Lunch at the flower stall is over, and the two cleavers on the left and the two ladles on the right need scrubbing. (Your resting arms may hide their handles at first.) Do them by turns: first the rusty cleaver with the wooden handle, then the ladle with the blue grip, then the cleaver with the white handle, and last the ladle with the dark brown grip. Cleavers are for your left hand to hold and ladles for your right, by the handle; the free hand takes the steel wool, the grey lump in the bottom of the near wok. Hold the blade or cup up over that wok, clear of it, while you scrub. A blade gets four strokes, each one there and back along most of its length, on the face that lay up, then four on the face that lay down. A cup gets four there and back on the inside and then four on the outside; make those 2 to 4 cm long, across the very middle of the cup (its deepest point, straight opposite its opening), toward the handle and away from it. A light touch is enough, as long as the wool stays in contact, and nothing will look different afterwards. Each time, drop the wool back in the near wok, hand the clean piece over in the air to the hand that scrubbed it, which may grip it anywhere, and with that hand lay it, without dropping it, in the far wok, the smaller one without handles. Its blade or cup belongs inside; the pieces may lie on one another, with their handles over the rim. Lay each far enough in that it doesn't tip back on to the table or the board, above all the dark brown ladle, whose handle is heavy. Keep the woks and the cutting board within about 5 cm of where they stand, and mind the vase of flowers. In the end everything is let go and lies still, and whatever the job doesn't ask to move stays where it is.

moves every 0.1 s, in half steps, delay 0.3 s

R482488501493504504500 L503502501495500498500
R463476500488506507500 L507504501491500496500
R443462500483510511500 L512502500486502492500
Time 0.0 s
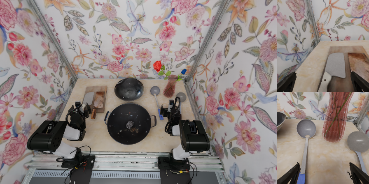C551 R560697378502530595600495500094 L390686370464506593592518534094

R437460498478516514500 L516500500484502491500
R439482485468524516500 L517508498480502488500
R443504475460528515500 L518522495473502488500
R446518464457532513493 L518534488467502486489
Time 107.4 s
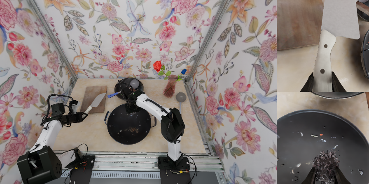C551 R489688360489597520596506526031 L406691350540572557591462484028

R488456520496460509490 L597426431500554450490
R487458514496462509490 L600430429494552448490
R483460511496462509490 L603430425492550448490
R481464503498464508490 L604436427485544451490
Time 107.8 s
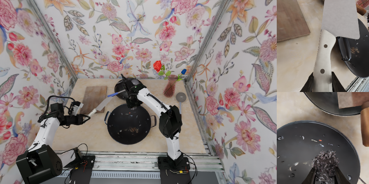C551 R490683368484597517591507541031 L416685341563567540578447466028

R478468498498466508490 L601440431481538453490
R474474487499468507490 L600456440475526459490
R471476481499470507490 L596468451471516464490
R476480481498478505490 L573470467474506466490
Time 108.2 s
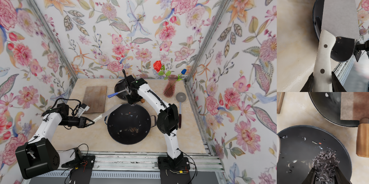C551 R489680372481597515585508552031 L427684332576562518563435458028

R474482478499480507490 L563478477475498468490
R468484472501482506490 L557478487478492469490
R467486466501482506490 L559482490478492469490
R470486466499484507490 L555478488481494469490
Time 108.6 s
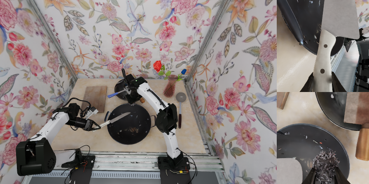C551 R488679372481597513580508559030 L438685325580560499555426461028

R476482470502488508490 L548472496487492468490
R480476472503490510490 L543468499492492468490
R482474471505490509490 L540466498493492467490
R480464472506490511490 L538464499496494468490
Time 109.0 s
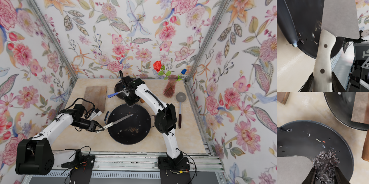C551 R486681369482598511578508563030 L443690324581559495555422470028

R481456474509490513490 L537464498496496468490
R481456474509492513490 L537464498499496469490
R484458475509492511490 L534462495499498469490
R483458482507492512490 L528458493501500470490
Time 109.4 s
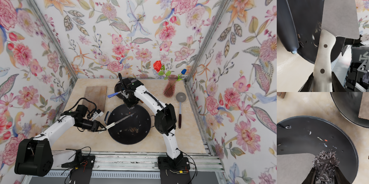C551 R485684366483598509577508564030 L446692324582558496555420476028

R483460486507494512490 L525454495502502471490
R486460487507494512490 L521452493505504472490
R487460489506494511490 L522454490505506472490
R488460486506494511490 L521454488505506472490
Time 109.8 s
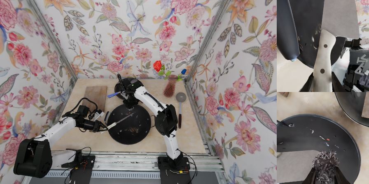C551 R485683364482598509576508565030 L448693325583556498555419480028

R489462488506494511490 L519458489504506475490
R489472492505496509490 L518464490502506478490
R493488495 L513474491499506482490
R495504498 L510482492499504487490
